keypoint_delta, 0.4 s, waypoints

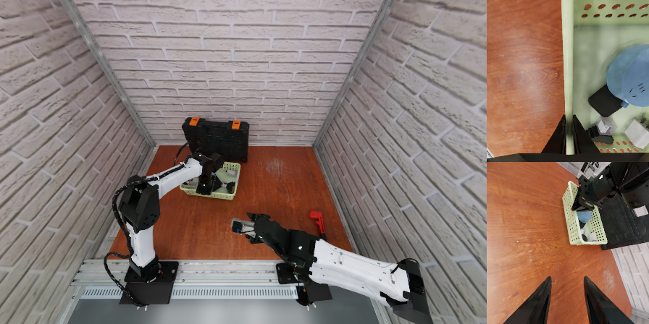R 20 633 212, -54 58 61, 26 -57 78, 43. L -182 716 378, -13 99 2, 13 -1 99, 10. Camera 800, 1 78 63, 100 -1 0

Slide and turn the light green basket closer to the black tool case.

R500500500499502497501497504 L496501484500501488502500507
